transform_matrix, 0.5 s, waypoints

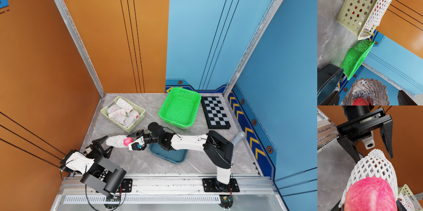R 189 219 185, -2 97 -24, 72 18 67, 55. L 192 338 168, 84 -47 -26, 44 31 84, 71. Camera -135 50 879, 65 0 -76, 0 -100 0
right matrix: -0.696 0.717 -0.016 0.189 0.161 0.178 0.971 0.219 0.699 0.674 -0.239 0.185; gripper: 0.055
left matrix: 0.314 0.436 0.843 0.192 0.825 0.314 -0.469 0.338 -0.469 0.843 -0.261 0.168; gripper: 0.071

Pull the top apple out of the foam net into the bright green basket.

right matrix: -0.709 0.705 -0.013 0.190 0.151 0.171 0.974 0.220 0.689 0.688 -0.228 0.189; gripper: 0.014
left matrix: 0.347 0.449 0.824 0.191 0.818 0.286 -0.500 0.327 -0.459 0.847 -0.268 0.169; gripper: 0.072
